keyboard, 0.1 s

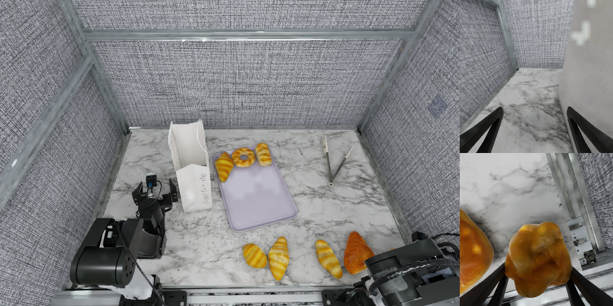R 547 849 211, 9 93 37, 94 4 -32, 75. L -262 746 464, -21 14 97, 98 8 20, 93. Camera 880, 0 78 63, 100 0 0

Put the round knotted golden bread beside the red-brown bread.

R> x3
